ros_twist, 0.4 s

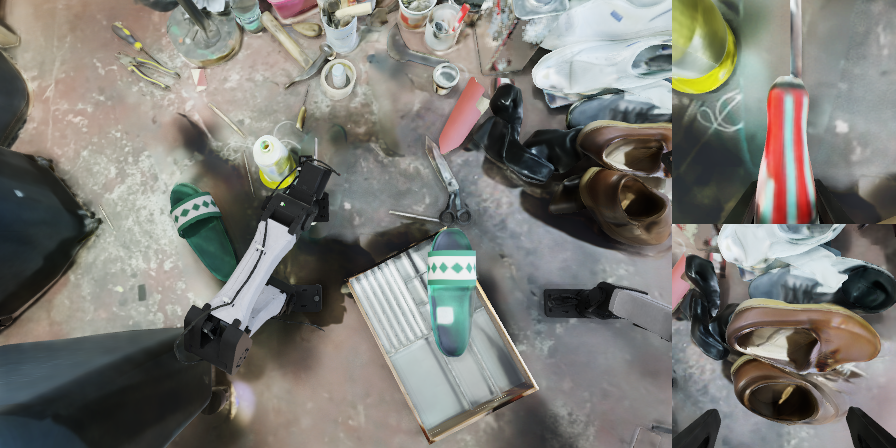R 281 -421 314, 47 1 -88, 2 -100 0, 92. L 231 296 113, 25 1 -97, 1 -100 0, 37. Camera 71 157 1011, 12 9 -99, 1 -100 -9

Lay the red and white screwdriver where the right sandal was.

right_twist: {linear: {x: 0.000, y: 0.000, z: 0.000}, angular: {x: 0.00, y: 0.00, z: 0.00}}
right_gripper: {position: 0.092}
left_twist: {linear: {x: -0.054, y: -0.007, z: -0.095}, angular: {x: 0.00, y: -0.06, z: 0.00}}
left_gripper: {position: 0.023}
